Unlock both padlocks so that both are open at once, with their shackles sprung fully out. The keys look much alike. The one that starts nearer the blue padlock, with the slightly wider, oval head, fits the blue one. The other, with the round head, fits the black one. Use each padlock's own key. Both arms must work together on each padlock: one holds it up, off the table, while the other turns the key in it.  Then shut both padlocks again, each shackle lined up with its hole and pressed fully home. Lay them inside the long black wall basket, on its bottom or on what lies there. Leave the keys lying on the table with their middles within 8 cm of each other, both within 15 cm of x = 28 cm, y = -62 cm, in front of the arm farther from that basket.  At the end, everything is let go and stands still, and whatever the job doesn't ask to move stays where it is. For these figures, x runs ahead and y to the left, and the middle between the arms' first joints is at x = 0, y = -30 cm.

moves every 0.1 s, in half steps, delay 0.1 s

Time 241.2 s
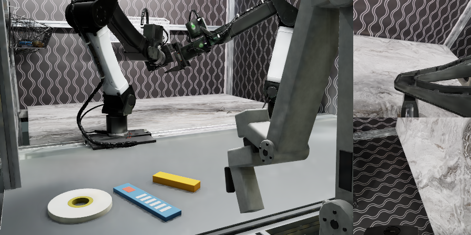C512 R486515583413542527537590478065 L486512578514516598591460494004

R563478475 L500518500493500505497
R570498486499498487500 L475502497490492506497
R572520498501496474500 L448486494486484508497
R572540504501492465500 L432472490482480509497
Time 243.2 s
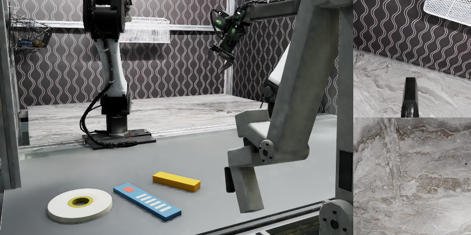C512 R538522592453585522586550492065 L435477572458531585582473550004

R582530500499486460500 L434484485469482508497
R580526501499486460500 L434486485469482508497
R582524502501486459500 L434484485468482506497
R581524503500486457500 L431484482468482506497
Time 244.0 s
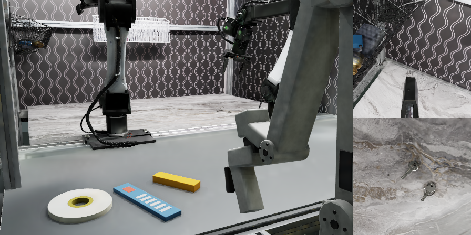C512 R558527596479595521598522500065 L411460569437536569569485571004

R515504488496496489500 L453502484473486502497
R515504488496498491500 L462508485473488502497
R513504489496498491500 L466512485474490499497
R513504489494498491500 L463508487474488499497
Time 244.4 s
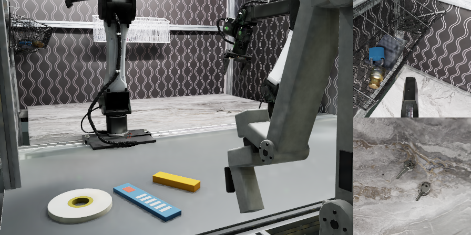C512 R559528596480596521598520502065 L403455568431538562563490577004

R511504489495500493500 L467508487477490501497
R511504489495500493500 L476514488478492498497
R510504487495500493500 L479518489478494498497
R510504487495500493500 L480518488480494497497
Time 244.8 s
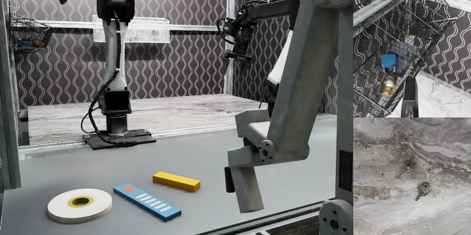C512 R559528596480596521598519503065 L398452567427538557559492580004

R510504487495500493500 L481518490480494499497
R511504489495500493500 L481518490480494499497
R511504489495500493500 L482518492480494499497
R509502490495500493500 L484518493481494497497
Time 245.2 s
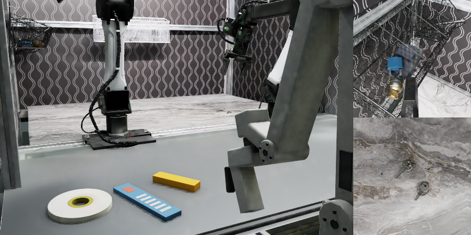C512 R560528596481596521598519503065 L396451566426539555557494582004

R510502492496500495500 L489522494481496497497
R508502493498500494500 L493526494483498496497
R508502493498500494500 L495528493483498496497
R506502493 L495528493483498496497
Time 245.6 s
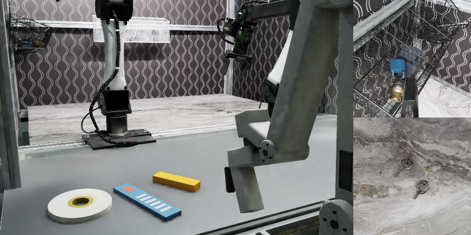C512 R560528596481596520598518503065 L395450566425539554556495582004

R508502493 L495528493483498496497
R506502493 L495528493483498496497
R506502493 L495526493483498496497
R506502493 L495526493484498498497
R505502491 L496522495486498497497
R505502491 L496520495489498498497
R506502493 L496520495489498498497
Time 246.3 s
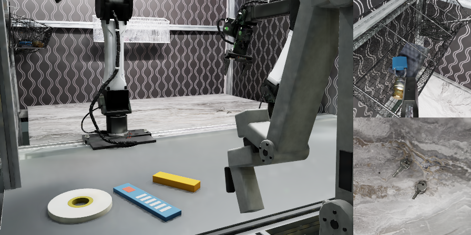C512 R560528596482596520598518503065 L395451566425540552556496583004

R504500494 L497518497489500498497
R504500494 L497520497489500498497
R504500494 L497520497489500498497
R504500494 L497520497489500498497
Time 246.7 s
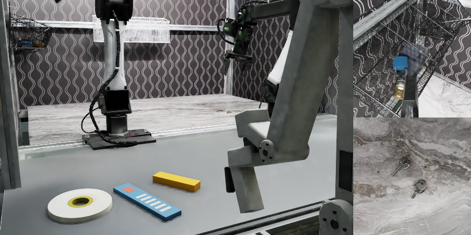C512 R560528596482596520598518503065 L395451566425541552556497583004

R504500494 L497518497490500497497
R503500497 L497518497490500497497
L499518498490500497497
L499520498490500497497
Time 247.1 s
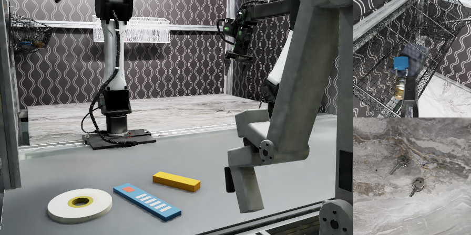C512 R561528595483597520599517503065 L395451566425541552556497583004

L499518498490500497497
L499518498490500497497
L499518498490500497497
L499518498490500497497
L499520498490500497497
L499518498490500497497
L498516501492500497497
L498514501492500497497
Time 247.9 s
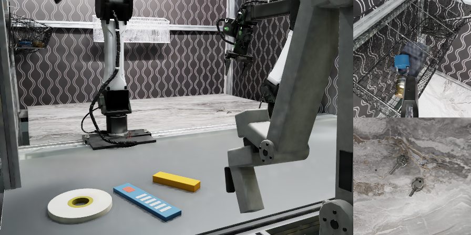C512 R561528595483597519599516503065 L395452565425542551556498583004

L498512501493500498497
L498508501
hold
hold
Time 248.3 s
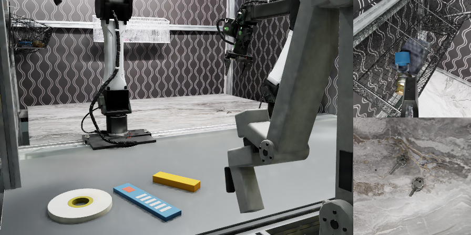C512 R561528595484597519599516503065 L395453566425543551556499583004

L479512512506494489497
L459520527516486481497
L444528539525482471497
L444532548532482466497
L448526548537484464497
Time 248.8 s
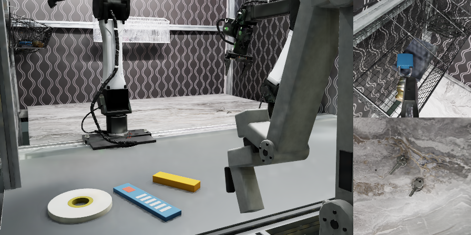C512 R561528595484597519599516503065 L387456569425546547549491587004

L450522548541484462497
L452520547541484462497
L452524547541482462497
L456532547535484463497
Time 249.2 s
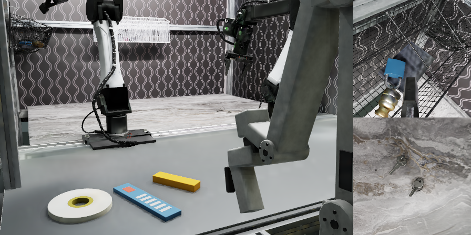C512 R561528595484597519599516503065 L377460576427549547536469588004

L457538545531486464497
L465548537520490469497
L471556531511494474497
L480558525505498479497
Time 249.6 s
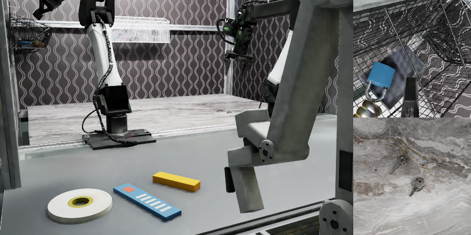C512 R561528595484597519599516503065 L368465582430554548523454586004

L482556524500500483497
L483554522499502486497
L482556524497502486497
L488540518498502490497
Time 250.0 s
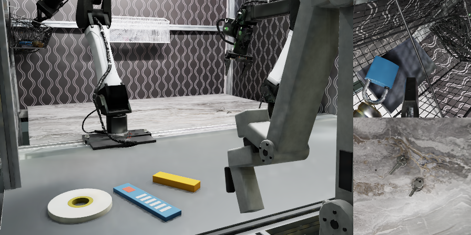C512 R561528595484597519599516503065 L365473585433559546519453586004

L489536517498502490497
L491530514501502491497
L492522512502502493497
L494520511502500493497
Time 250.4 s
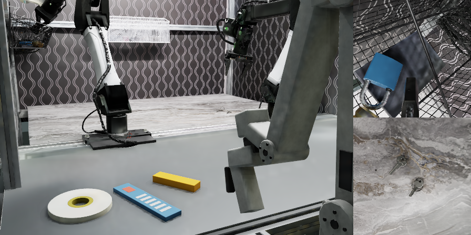C512 R561528595484597519599516503065 L363478586435562545518455587004

L494520513502500493497
L492522514500502494497
L492520514500502494497
L494520511500502494497
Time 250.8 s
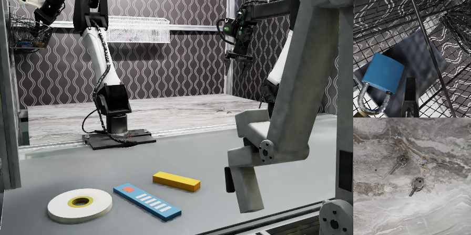C512 R561528595484597519599516503065 L362481587436563544517455588004

L495518509500502494497
L498516505500502494497
L500512504
L503510503
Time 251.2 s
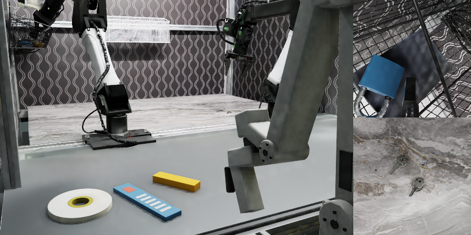C512 R561528595484597519599516503065 L360482588437564544516456588004

L503508503
L503508503
L503508503
L503508503
L503506503
L503508503
L503506501
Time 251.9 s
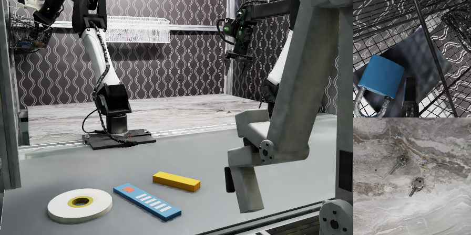C512 R561528595484597519599516503065 L360482588437564544517455588004

L503506501
L503506501
L503506501
L503506501
L503506501
L501506502
L500504500
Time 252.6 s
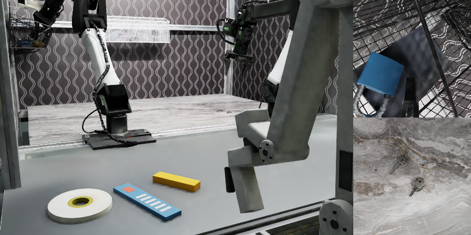C512 R561528595484597519599516503065 L361483589438565545517455588004

hold
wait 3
L498506501
L497510503
L493514505499498498497
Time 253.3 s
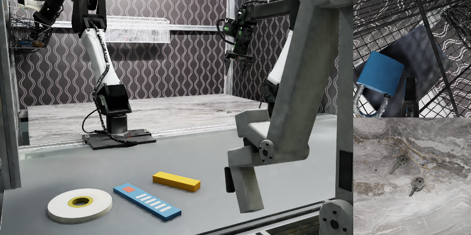C512 R561528595484597519599516503065 L361483589439565545516455588004

L491516506
L490516508499500498497
L490516508
L488518509497500499497
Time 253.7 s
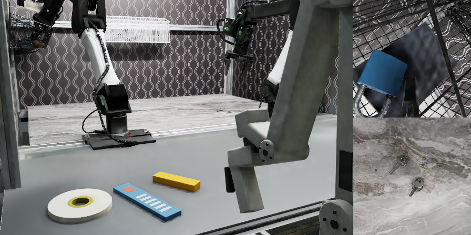C512 R561528595484597519599516503065 L360485589439566544515456588004

L491514510
L493508509
L495502504
L498500505
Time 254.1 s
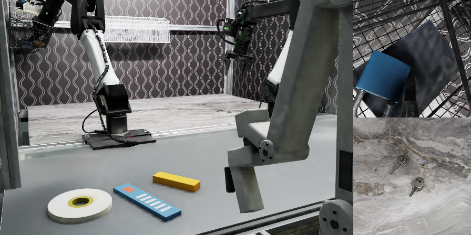C512 R561528595484597519599516503065 L359487589440567543515456589004

L498500505
L498500505500500500517
L498500505500500500517
L499502503500500500513
L502508499
L502510499
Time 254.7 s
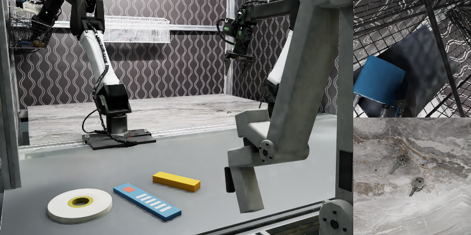C512 R561528595484597519599516503065 L358486590439566544515455588019

L502510499
L502510499
L502510499
L502510499
L502510499
L506502498
L510494494500500500500
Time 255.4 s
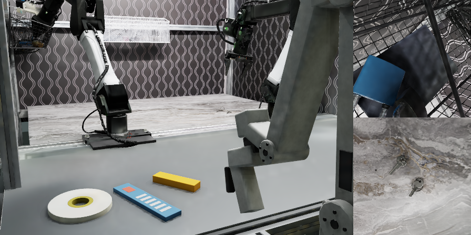C512 R561528595484597519599516503065 L358486590439566544515455588019

L513484490
L517478489501500504500
L526458483505500507500
L532442479508500510500
